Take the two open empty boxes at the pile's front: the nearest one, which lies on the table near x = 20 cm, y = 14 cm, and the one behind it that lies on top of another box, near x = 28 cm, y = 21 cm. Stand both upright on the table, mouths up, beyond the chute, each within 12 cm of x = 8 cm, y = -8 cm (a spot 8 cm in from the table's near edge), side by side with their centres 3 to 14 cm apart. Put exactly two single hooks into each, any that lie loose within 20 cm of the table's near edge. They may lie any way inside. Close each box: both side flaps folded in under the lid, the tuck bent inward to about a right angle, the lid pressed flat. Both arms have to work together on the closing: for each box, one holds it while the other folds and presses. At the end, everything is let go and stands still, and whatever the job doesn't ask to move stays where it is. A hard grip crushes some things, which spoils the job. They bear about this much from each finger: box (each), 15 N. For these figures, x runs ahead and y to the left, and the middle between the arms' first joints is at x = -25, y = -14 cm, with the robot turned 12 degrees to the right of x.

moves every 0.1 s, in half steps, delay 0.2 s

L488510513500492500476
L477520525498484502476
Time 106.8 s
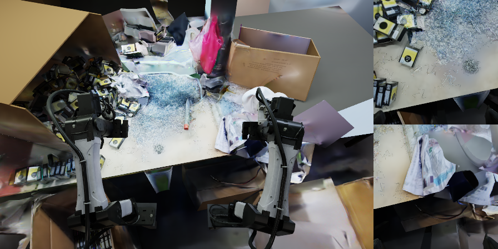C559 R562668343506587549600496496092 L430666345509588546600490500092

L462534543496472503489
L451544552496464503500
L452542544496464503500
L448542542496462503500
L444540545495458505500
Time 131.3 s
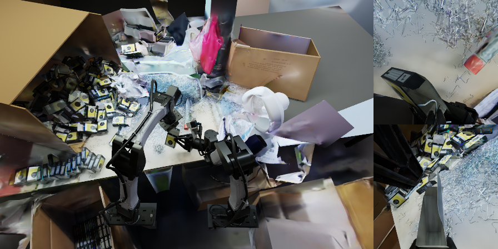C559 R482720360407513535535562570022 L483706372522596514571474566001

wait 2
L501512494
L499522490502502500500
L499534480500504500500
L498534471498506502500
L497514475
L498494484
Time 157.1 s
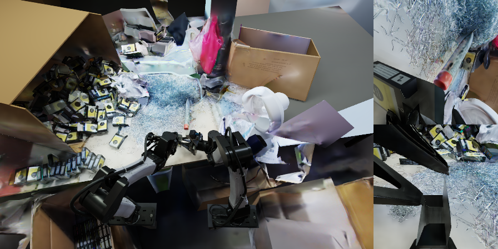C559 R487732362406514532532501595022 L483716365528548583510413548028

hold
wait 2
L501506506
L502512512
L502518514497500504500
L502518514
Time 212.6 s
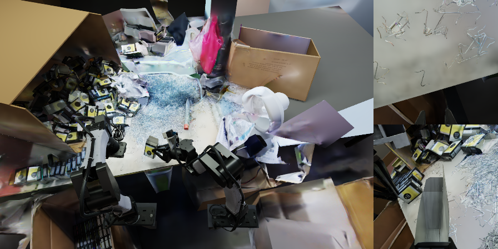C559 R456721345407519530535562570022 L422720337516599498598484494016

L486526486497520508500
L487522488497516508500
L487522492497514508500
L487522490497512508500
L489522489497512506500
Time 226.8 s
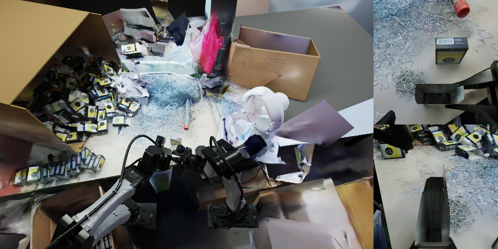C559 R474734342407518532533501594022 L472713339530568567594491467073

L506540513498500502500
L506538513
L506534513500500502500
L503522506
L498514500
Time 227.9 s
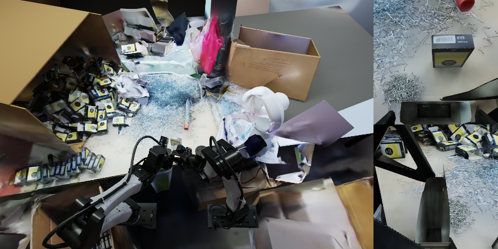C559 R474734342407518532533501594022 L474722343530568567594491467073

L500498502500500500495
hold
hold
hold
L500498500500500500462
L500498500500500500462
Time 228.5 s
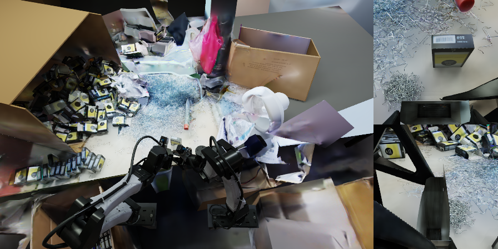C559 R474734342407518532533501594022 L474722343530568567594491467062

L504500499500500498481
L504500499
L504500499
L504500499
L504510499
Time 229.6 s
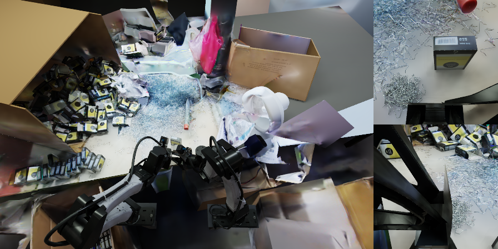C559 R474734342407518532533501594022 L474723344529566569594492468025

L485442476534500488500
L486462480516474456500
L485492488487448430500
L490504501468428403500
L490508501462418388500
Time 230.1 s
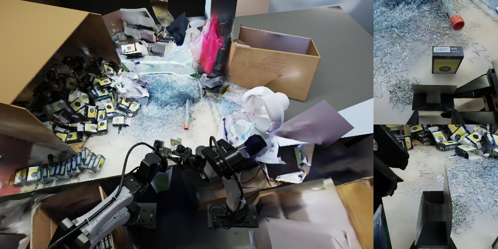C559 R474734342407518532533501594022 L473714339535555576593482469028

L490508501459414380500
L490508501458412375500
L490508501458410373500
L490506501458410373500
L492508511470434409500
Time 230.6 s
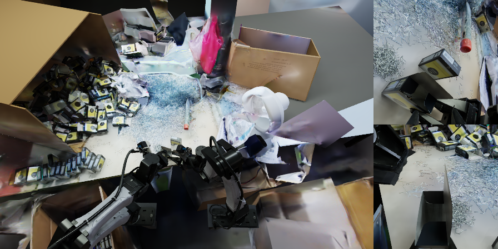C559 R474734342407518532533501594022 L471713340535549580562424520028

L494510517481456445500
L495514520489476474500
L492510515494486487500
L492504515497490494500
L494502517498494498500
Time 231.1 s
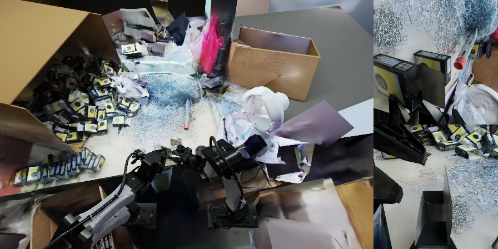C559 R474734342407518532533501594022 L471715342531547583513412545028

L495500522
L497498524
L498492518
L498488514
L496484514504496497500
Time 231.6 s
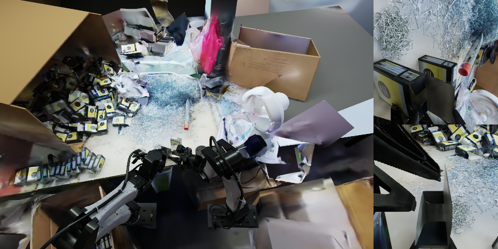C559 R474734342407518532533501594022 L470718344529550582512413548028

L496484514504496499500
L496486514
L496486512
L496484512
L499486510
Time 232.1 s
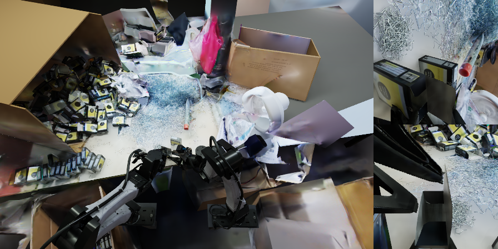C559 R474734342407518532533501594022 L470718345529550582512413548028

L499492506
hold
hold
hold
hold
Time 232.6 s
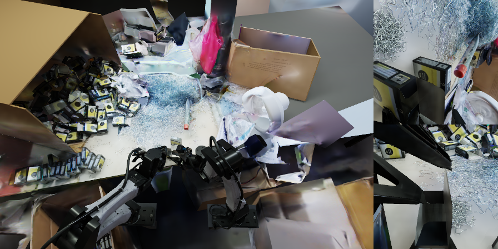C559 R474734342407518532533501594022 L470716346529548583510412547028

L501506510
L501512520
L502512516
L501508504
hold
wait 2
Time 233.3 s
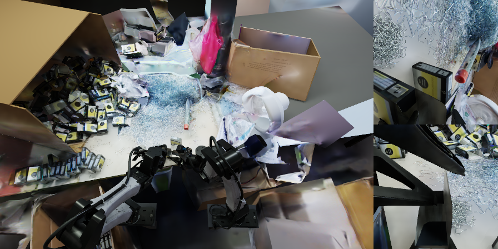C559 R474734342407518532533501594022 L470718349527549583510413548028

hold
L500498500502502500478
L500500500502502500478
L500502498500502500492
L498504498
L498504498
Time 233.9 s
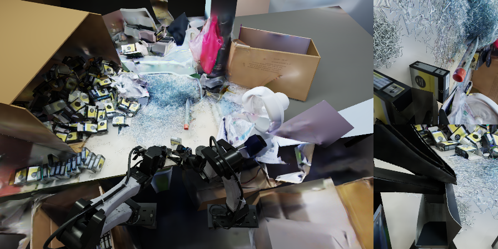C559 R474734342407518532533501594022 L470717349528547583510412547005

L498504498
L498504498
L498504498
L502504502
L503504508
L504508513
L504510515
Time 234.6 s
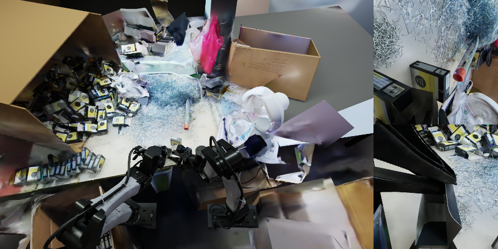C559 R474734342407518532533501594022 L470717349529547583510412547005

L503508510
L503504506
L503498506500500500512
L503496506500500500512
L503496504500500498506
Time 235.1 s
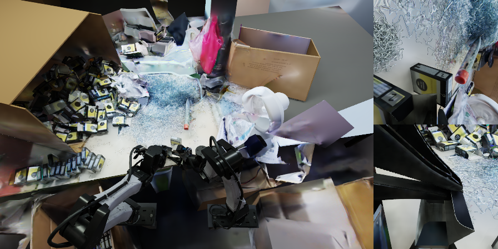C559 R474734342407518532533501594022 L471719350529548583511412547007

L503496506
L503494506
L501494504
L498490488
L490490470
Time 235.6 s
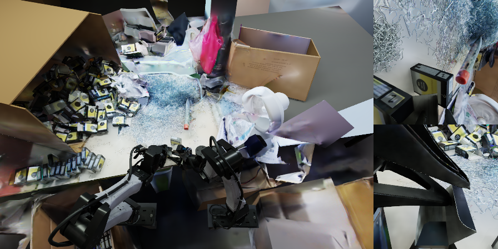C559 R474734342407518532533501594022 L471719351529548583511413547015

L488480468484500500500
L490480470467500502500
L498468486462500499500
L504452499464500495500
L506466501462502495540
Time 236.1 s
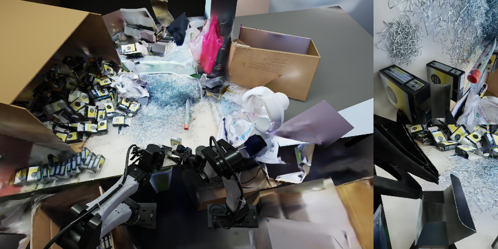C559 R474734342407518532533501594022 L468717346526561575515421559015

L508480499458502497540
L510492499456504498534
L512494502456506498517
L512498504456506498508
L512498504458508500500
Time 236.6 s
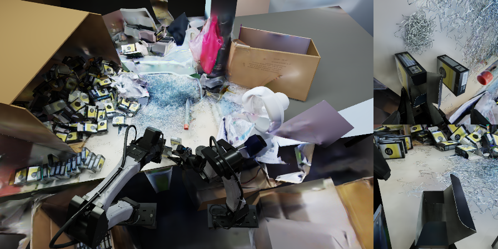C559 R474734342407518532533501594022 L468712347525582552516443581067

L512502504458508500500
L510508503458508500500
L508516503472506498500
L508520501488506498500
L505518495494504497500
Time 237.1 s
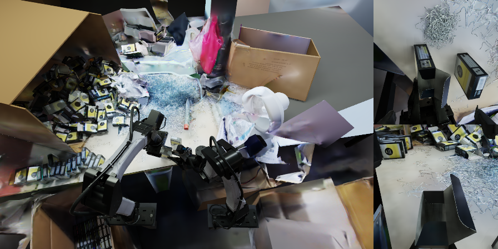C559 R474734342407518532533501594022 L469713349524594523519472594071

L503520494
L501526494
L497530490494500501500
L496530485492500503500
L494528481490500503500
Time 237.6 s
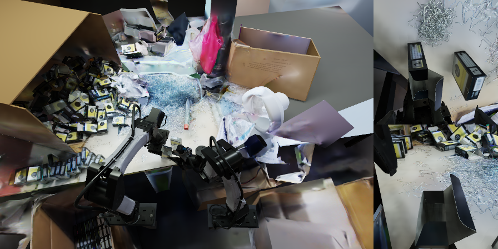C559 R474734342407518532533501594022 L470714351526594523520472594071

L494526481490500503500
L494526481490500503500
L494524481492500503500
L494524481492500503500
L494520485494500503500
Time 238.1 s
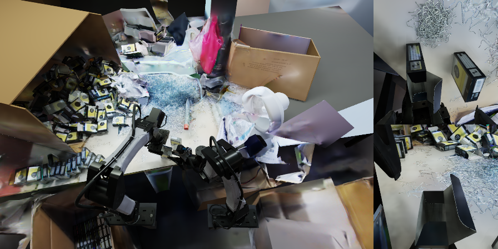C559 R474734342407518532533501594022 L470715351526594522520472594071

L497512492
L499506494
hold
hold
hold
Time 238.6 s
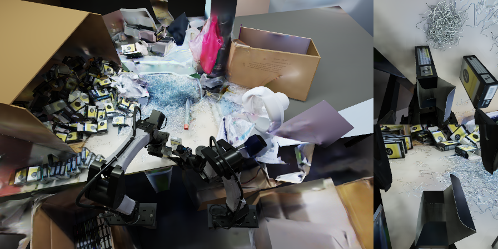C559 R474734342407518532533501594022 L469717349525595519520476595071

hold
L500516500498500502500
L500532500494502501500
L498544498492502503500
L499550496490502503500
L498532498494502501500
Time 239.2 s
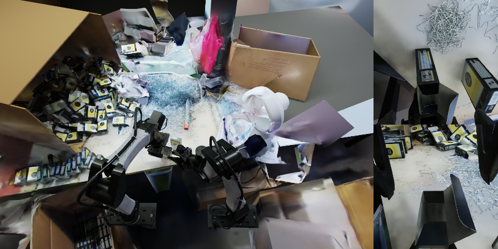C559 R474734342407518532533501594022 L470720349525595518521477595071

L498514498
L498494498
L498482498502500498500
L497478492
L496472487
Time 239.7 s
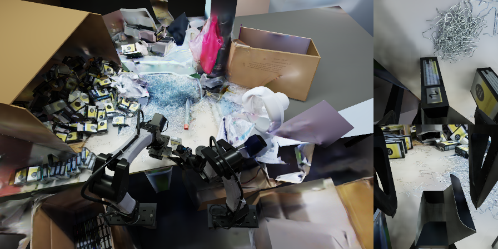C559 R474734342407518532533501594022 L469726349523596514522481596071

L494468481502500498500
L493468477500500500500
L491476477496502499500
L493480477496502501500
L494480481
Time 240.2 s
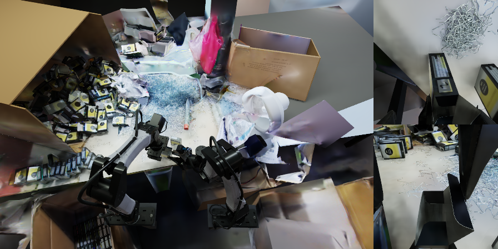C559 R474734342407518532533501594022 L468723346523597512522483596072

L497480490500502498500
L497482490500502500500
L496486487498502500500
L496488485496502499500
L496488485
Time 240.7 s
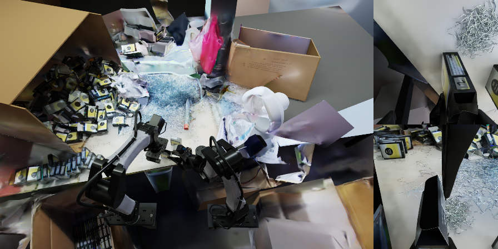C559 R474734342407518532533501594022 L467722342521597508523487597072

L497488492
L499488494
L499488496
L499488496
L499488496
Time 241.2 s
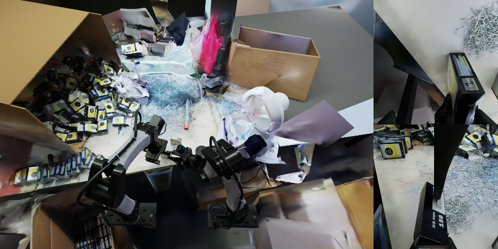C559 R474734342407518532533501594022 L467723341521598506523489597072

L499486496
L498490498
L500494500
hold
hold
hold
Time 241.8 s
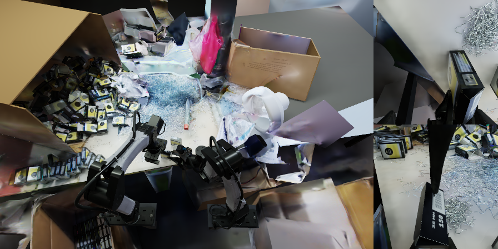C559 R474734342407518532533501594022 L466721340522597506524489597072

L500506500498500502500
L502512500496502503500
L502516500494502503500
L502522500494502503500
L504526501491502505500
L504528501491502505500
L504524501494502503500
L504518501
L502514498
L504514499
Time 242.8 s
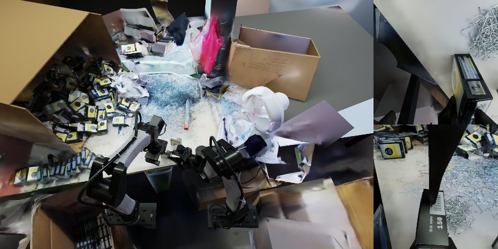C559 R474734342407518532533501594022 L466724340521598503524492597072

L504512501
L504512501
L502512500
L502510500
L502508500
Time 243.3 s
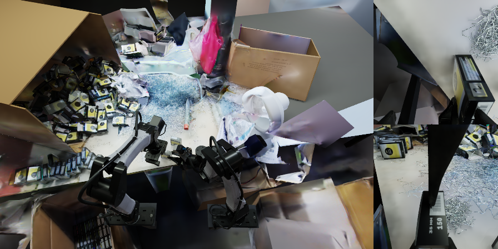C559 R474734342407518532533501594022 L466724340520598502524493597072

L502508500
L502508500
L502508500
L502508500
L502508500
L502508500
L500508500
L502508500
L503490504504500501500
L507472507508500499500
L502442502508500499500
L496414499508500499500
L497412508512500498500
L475422507517500494500
L448436493515500496500
L431442487512500498500
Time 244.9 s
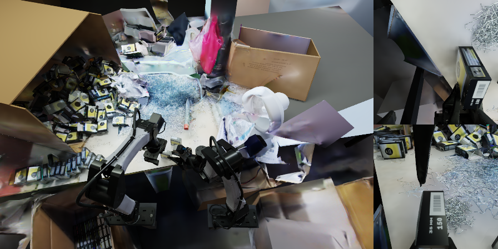C559 R474734342407518532533501594022 L466717338520598500524495597072

R500500500500500500520 L429448485512502498500
R500500500500500500520 L432456483510504499500
R495478507509500505510 L455468488508506499500
R489456519517500510500 L479476493508506499500
R504456513515500508500 L492482497508504499500
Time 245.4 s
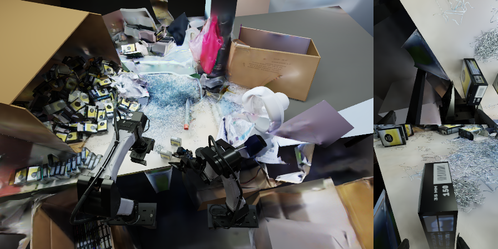C559 R476740339408525531533507594041 L453710335521598503522492597072

R521460507513500508500 L493482495506502499500
R539454497511500506500 L495482495506500499500
R550454488508498503500 L495482495506498499500
R546444484508494503500 L496484497
R536440485509494505500 L498490500
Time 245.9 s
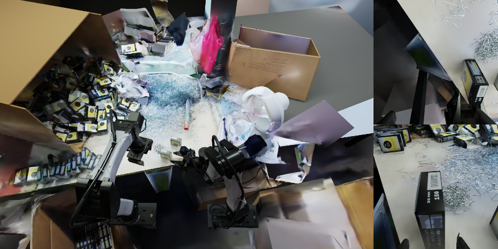C559 R480736340408522533535505593041 L452709334521598504525490596072

R528444484509492505500 L500496502
R522454485508492503500
R518462488508494503500
R515464490510494503500
R513472490508496501500
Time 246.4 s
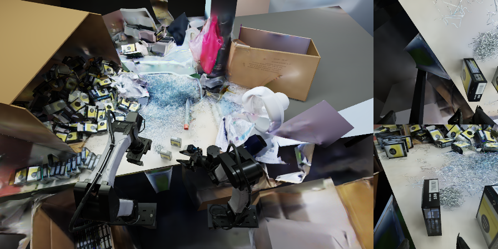C559 R487728339408521533535505594041 L451707334521598506524489596072

R513474490508496501500
R513474490508496501500
R513474492506496503500
R511476491506496503500
R507480493506496503500
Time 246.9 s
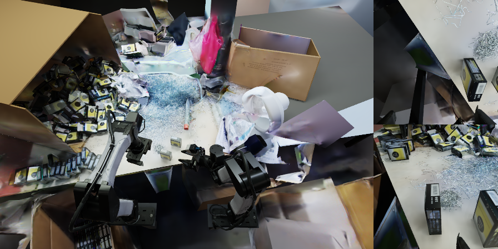C559 R489724338408521533535504594041 L451707334521598506524489596072

R505486493506496501500
R505490495506496501500
R505490495506496501500
R503490494506496501500
R503490494506496501500
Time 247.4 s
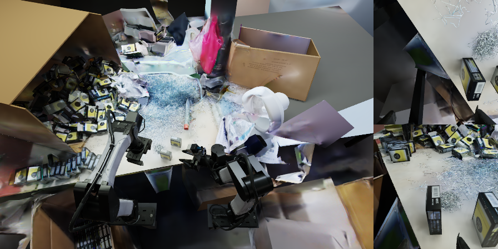C559 R490722337408520533534504594041 L451707334521597506524488596072

R503492496
R502496498
hold
hold
hold
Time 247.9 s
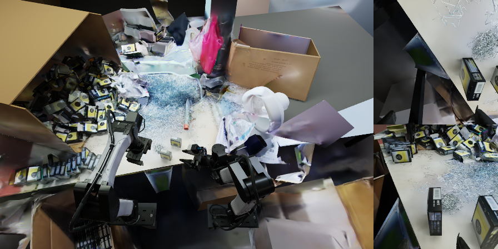C559 R490721337407519532532502595041 L451707334521597506524488596072

hold
hold
hold
hold
hold
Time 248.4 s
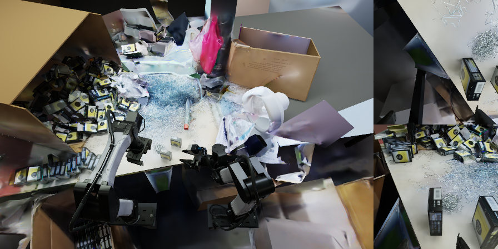C559 R490721337407519531532502595041 L451707334521597506524488596072

hold
hold
hold
hold
hold
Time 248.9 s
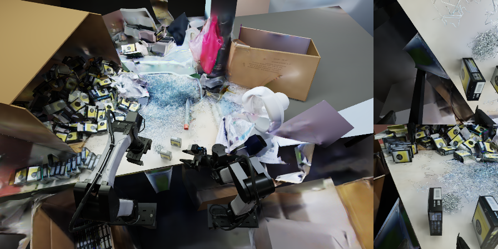C559 R490721337407519531532502595041 L451707334521597506524488596072

hold
hold
hold
hold
hold
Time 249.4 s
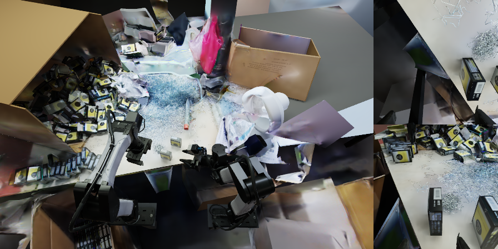C559 R490721337407519531532502595041 L451707334521597506524488596072

done
